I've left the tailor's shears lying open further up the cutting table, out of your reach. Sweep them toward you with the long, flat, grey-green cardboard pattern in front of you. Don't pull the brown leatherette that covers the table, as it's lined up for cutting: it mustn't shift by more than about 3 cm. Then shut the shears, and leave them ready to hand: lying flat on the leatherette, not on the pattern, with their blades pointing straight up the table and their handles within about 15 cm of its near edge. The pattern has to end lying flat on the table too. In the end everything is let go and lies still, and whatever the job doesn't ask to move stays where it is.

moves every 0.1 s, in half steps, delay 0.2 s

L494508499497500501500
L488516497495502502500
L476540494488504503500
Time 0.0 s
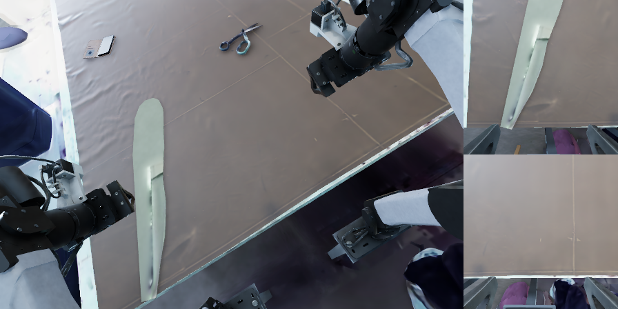C559 R528603342482590539589498546092 L404603280476587543587499549092

L464558493482508505500
L446582484473512506500
L430598475469514510500
L427612463465520510500
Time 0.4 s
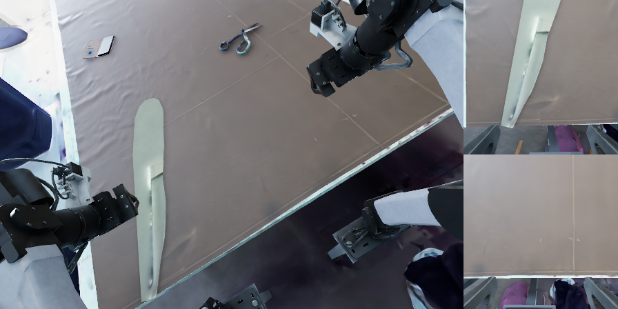C559 R528603342482590539589498546092 L403610280479590538588501547092

L428618456462524511500
L432620447460528511500
L439620442461530509500
L451620430460530506500
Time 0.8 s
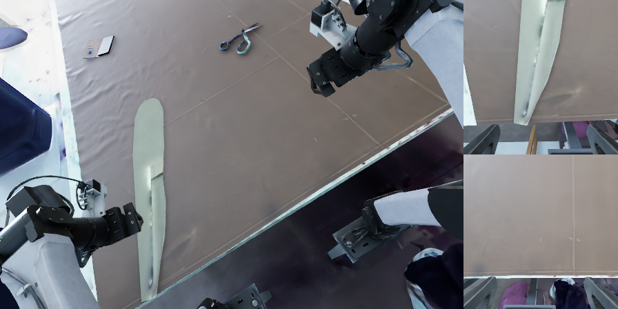C559 R528603342482590539589498546092 L394629274482596523592508539092

L458620422460532502500
L469612418461532500500
L476608417464532497500
L485590425469530497500
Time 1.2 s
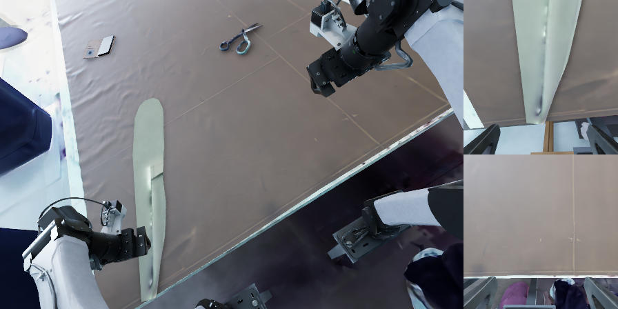C559 R528603342482590539589498546092 L389649263485599505596513525092

L491574432471526496500
L493552448477522496500
L495536458484516497500
L498520471487510499500
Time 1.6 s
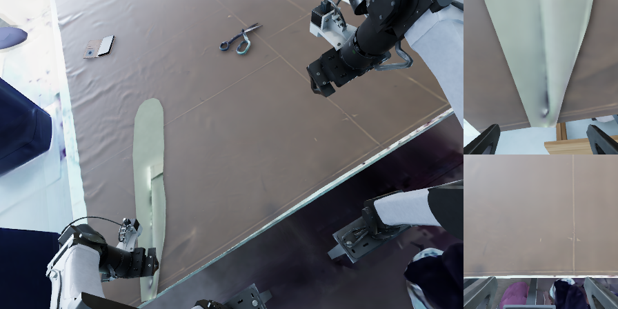C559 R528603342482590539589498546092 L387663253488599493599512511092

L501512478490506498500
L504508482491504496500
L506508483491504496500
L506508481491502496500
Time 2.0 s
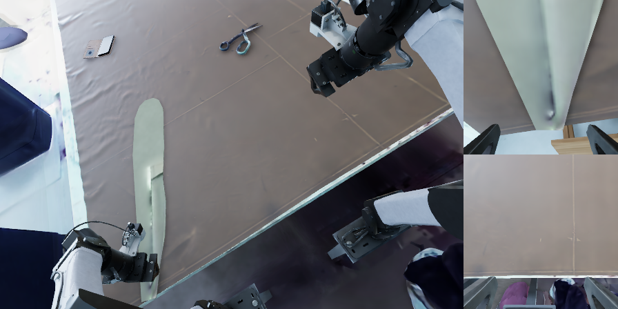C559 R528603342482590539589498546092 L386666251487599491599514506092

L508506482493502497500
L507506484494500495500
L506504487495500496500
L506502492
